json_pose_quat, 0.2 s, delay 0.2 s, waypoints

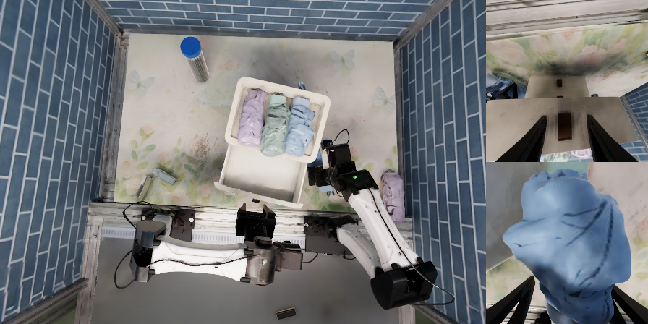R 198 -257 66, 18 1 -98, 17 -99 2, 89. L 69 -9 204, 55 2 -83, 5 100 6, 56. Camera 124 24 926, 11 1 -99, 5 -100 -1
{"right": {"position": [0.198, -0.257, 0.066], "rotation": [0.001, 0.992, 0.086, 0.091], "gripper": 0.089}, "left": {"position": [0.069, -0.009, 0.204], "rotation": [0.287, 0.035, 0.957, 0.023], "gripper": 0.056}}

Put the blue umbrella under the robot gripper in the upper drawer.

{"right": {"position": [0.197, -0.259, 0.062], "rotation": [0.001, 0.992, 0.082, 0.094]}, "left": {"position": [0.069, -0.008, 0.204], "rotation": [0.285, 0.036, 0.957, 0.022]}}
